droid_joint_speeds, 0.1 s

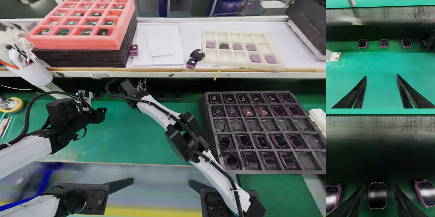R joints 46 161 141 -34 36 37, 524 92 18, 76 -7 -65, -7 -100 2, 60. L joints 1 82 33 8 0 0, 372 305 80, 75 1 -66, 2 -100 0, 60. Camera 119 -40 565, 48 3 -88, 3 -100 -2

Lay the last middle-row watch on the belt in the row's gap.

[0.07, -0.26, -0.39, 0.08, 0.03, 0.06, 0.35, 0.00, 0.00, 0.00, 0.00, 0.00, 0.00, 0.35]
